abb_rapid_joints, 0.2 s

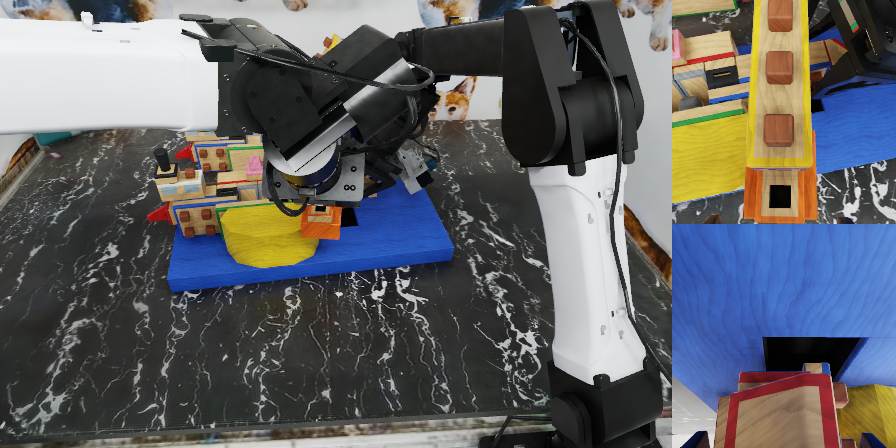R joints 15 125 105 -61 -33 104, 406 -86 83, -5 56 -83, -99 -10 -1, 68. L joints -65 103 92 -53 -36 -50, 262 -39 195, 69 -9 -72, -12 -99 0, 51. Camera -158 -35 505, 74 -4 -67, -6 -100 0
T_ROB_R: MoveAbsJ [15.2,124.6,104.7,-61.3,-33.4,103.7], vmax, fine, tool0;
T_ROB_R: g_MoveTo 68.0;
T_ROB_L: MoveAbsJ [-65.5,102.8,92.4,-52.9,-36.3,-49.6], vmax, fine, tool0;
T_ROB_L: g_MoveTo 50.7;

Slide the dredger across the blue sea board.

T_ROB_R: MoveAbsJ [15.2,124.8,103.6,-60.8,-33.4,104.0], vmax, fine, tool0;
T_ROB_R: g_MoveTo 68.7;
T_ROB_L: g_MoveTo 51.8;
